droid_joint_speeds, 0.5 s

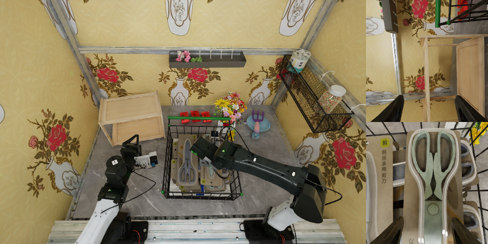R joints 56 90 76 -58 28 57, 261 -69 167, 54 -4 -84, -11 -99 -2, 63. L joints -8 40 18 17 4 90, 305 254 224, 98 -19 -11, -10 2 -99, 68. Camera -127 57 884, 64 0 -77, -1 -100 0

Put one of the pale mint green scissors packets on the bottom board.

[-0.02, 0.02, -0.08, 0.04, -0.01, -0.01, 0.74, 0.00, 0.00, 0.00, 0.00, 0.00, 0.00, 0.25]
